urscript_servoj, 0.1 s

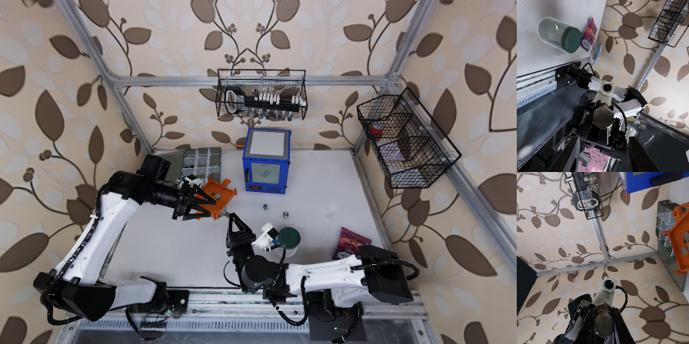R joints 88 79 44 46 68 93, 168 25 310, 94 33 8, -1 26 -97, 15. L joints -16 75 84 -78 66 -45, 191 95 334, -10 -92 -38, 32 -39 87, 45. Camera -127 -61 895, 63 2 -78, 1 -100 -2
servoj([1.5321, 1.3793, 0.7687, 0.8065, 1.1935, 1.6211]) # right
rq_move(214) # right
servoj([-0.2745, 1.3070, 1.4740, -1.3650, 1.1528, -0.7772]) # left
rq_move(134) # left

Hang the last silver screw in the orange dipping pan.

rq_move(255) # right
servoj([-0.3358, 1.2828, 1.4195, -1.2254, 1.1196, -0.8839]) # left
rq_move(133) # left
